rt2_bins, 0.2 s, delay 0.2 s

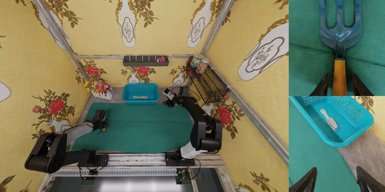R 418 -244 178, 54 54 -64, 77 -62 13, 67. L 270 306 24, 41 17 -90, 15 -98 -12, 44. Camera -60 -61 805, 64 0 -77, -1 -100 -1

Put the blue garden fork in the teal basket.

0 128 128 128 128 128 128 68 128 128 128 128 128 127 255
